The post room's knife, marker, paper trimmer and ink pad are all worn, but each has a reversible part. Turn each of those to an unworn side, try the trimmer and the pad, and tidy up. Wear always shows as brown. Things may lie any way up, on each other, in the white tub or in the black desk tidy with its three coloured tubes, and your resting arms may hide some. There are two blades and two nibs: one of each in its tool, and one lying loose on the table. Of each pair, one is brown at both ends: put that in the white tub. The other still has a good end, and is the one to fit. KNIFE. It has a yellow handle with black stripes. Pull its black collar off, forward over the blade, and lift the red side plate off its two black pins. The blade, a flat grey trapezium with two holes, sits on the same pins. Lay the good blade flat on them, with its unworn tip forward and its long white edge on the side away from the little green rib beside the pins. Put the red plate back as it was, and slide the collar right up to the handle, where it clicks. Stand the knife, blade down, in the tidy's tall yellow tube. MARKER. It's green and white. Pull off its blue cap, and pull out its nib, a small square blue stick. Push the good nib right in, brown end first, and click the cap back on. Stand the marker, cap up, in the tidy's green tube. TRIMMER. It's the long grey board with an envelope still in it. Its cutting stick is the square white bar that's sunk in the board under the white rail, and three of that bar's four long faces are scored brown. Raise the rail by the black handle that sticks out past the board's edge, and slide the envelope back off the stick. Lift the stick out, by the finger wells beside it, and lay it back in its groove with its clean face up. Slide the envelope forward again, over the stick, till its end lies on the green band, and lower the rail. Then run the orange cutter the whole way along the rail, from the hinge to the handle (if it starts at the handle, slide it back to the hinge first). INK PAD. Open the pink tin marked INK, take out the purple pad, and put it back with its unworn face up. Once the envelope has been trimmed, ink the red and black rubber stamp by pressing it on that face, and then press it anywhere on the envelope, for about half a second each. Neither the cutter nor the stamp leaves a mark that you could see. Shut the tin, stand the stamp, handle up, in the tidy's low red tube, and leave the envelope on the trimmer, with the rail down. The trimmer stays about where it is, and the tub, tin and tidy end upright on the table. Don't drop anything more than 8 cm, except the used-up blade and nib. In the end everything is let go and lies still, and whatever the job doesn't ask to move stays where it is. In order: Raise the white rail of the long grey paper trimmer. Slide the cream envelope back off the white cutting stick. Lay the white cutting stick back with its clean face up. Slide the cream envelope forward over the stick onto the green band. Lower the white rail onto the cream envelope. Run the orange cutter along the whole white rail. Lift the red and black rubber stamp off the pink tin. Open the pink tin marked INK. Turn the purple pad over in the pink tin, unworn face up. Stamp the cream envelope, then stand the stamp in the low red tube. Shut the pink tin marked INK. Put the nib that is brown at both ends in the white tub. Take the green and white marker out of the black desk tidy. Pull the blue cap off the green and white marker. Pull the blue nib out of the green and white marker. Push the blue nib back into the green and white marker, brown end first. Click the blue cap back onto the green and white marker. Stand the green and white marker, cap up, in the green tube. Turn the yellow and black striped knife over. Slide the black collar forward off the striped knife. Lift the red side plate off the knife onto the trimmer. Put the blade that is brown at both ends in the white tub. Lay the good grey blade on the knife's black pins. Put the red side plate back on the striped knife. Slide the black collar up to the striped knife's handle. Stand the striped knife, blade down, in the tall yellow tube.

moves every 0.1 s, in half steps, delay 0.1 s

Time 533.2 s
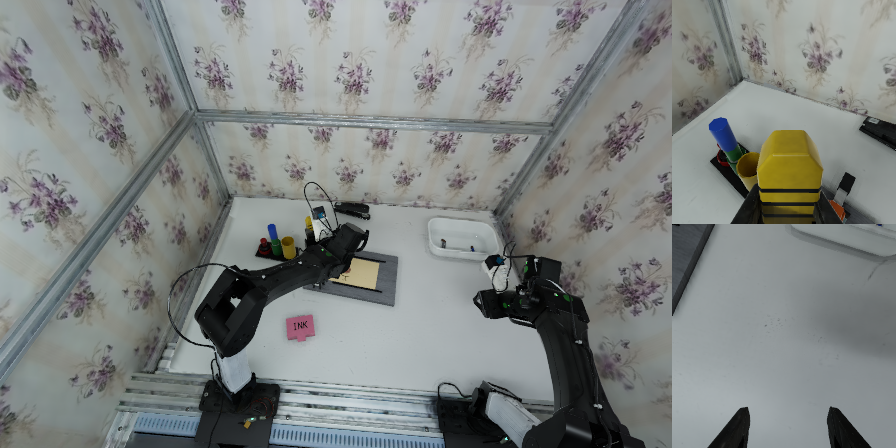C549 R602682341492587549598499518050 L482670394457531585590503544030

L482500526514480499500
L486502521512484501500
L487510515508488503500
L491512511506490503500
L493514511506490503500
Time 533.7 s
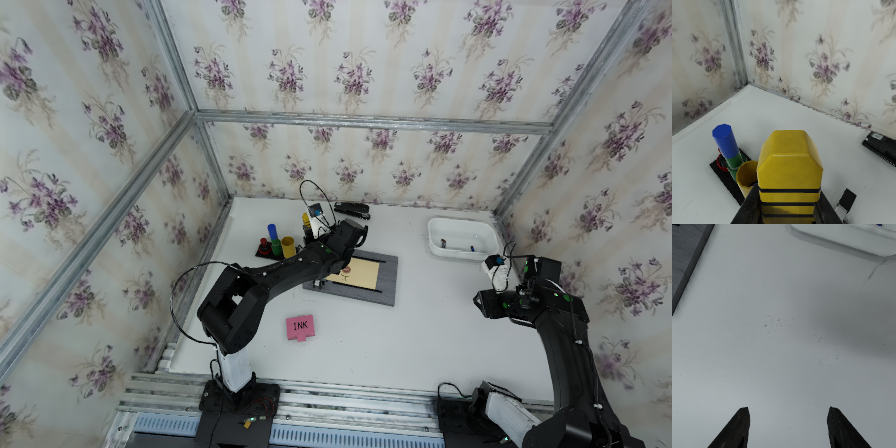C549 R602682341492587549598499518050 L481668396454528584587498549030

L493514511504490504500
L493514511505490506500
L495512511504492504500
L495504507504496502500
L496494504
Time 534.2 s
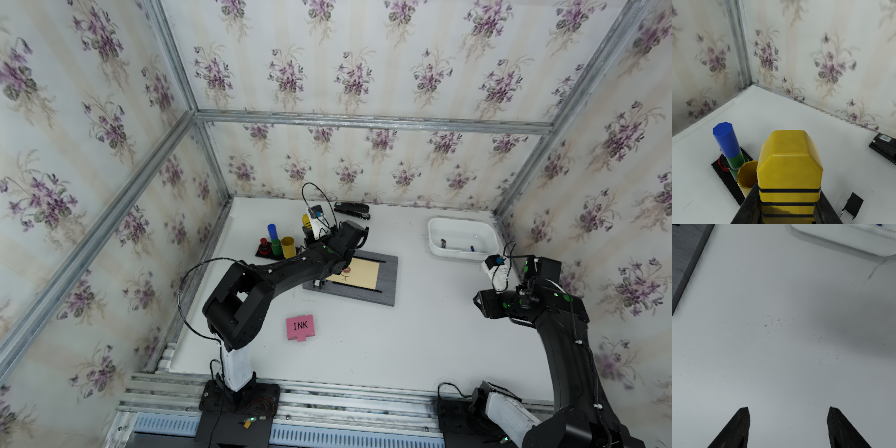C549 R602682341492587549598499518050 L480670397450527583586499552030

L498494502
hold
hold
hold
hold
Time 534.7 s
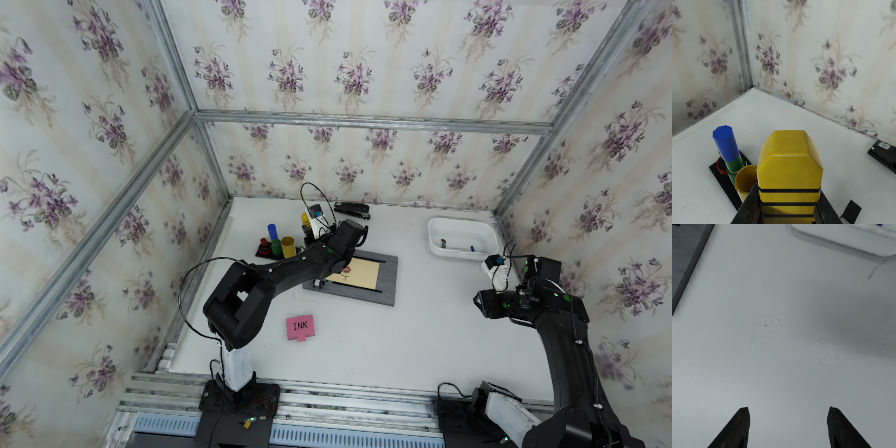C549 R602682341492587549598499518050 L480669397450525583585497553030

hold
hold
hold
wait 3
L490480503
L483458508502500502500
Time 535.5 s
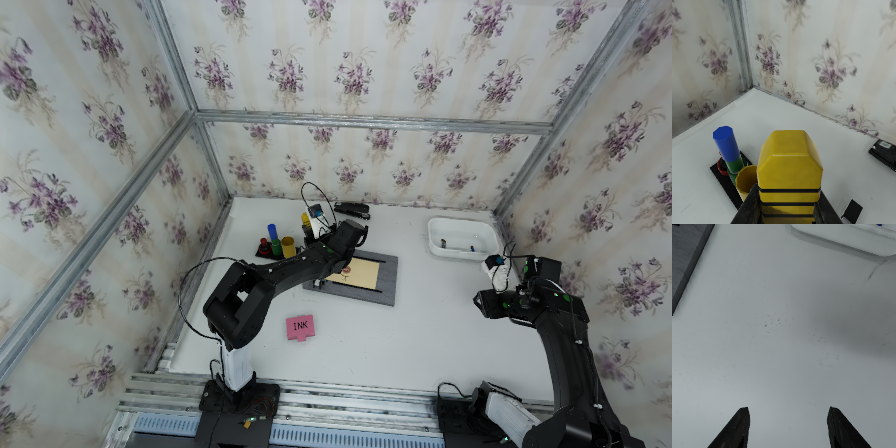C549 R602682341492587549598499518050 L480669397449525583585498553030

L458466520506500503500
L439476532513502505500
L451488529512502503500
L457496532512506503500
L473490535514508501500
